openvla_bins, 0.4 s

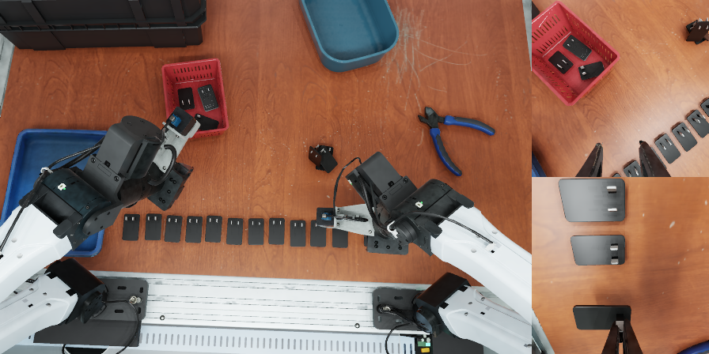R 196 84 807, 0 15 99, 7 -99 15, 5. L -144 -19 753, 33 -22 92, 80 59 -15, 30. Camera 855, 2 -26 -96

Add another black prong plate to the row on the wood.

124 130 136 128 127 128 0 128 128 128 128 128 128 83
